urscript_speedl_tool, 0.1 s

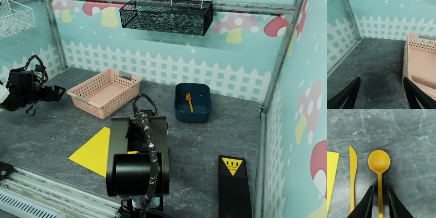R -20 641 567, 17 88 44, 94 -1 -34, 27. L -491 561 913, 21 34 92, 98 -2 -21, 91. Camera 656, 0 59 81, 100 0 0

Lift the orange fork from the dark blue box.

speedl(in_tool([0.137, 0.002, -0.110, 0.06, -0.05, -0.11]), a=5) # right
rq_move(180) # right
speedl(in_tool([0.000, 0.000, 0.000, 0.00, 0.00, 0.00]), a=5) # left
rq_move(0) # left
